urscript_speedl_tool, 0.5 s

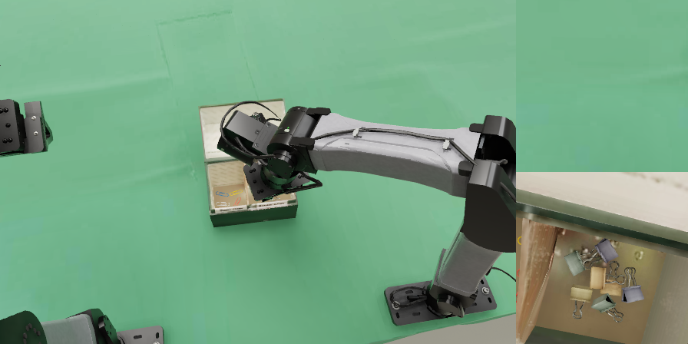R 28 681 351, -6 95 30, 93 -6 35, 31. L -356 486 321, -7 90 44, 98 -1 18, 92. Camera 799, 0 88 48, 100 0 0

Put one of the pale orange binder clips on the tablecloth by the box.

speedl(in_tool([0.024, -0.012, 0.052, 0.07, -0.01, -0.05]), a=5) # right
rq_move(171) # right
speedl(in_tool([0.000, 0.000, 0.000, 0.00, 0.00, 0.00]), a=5) # left
rq_move(0) # left
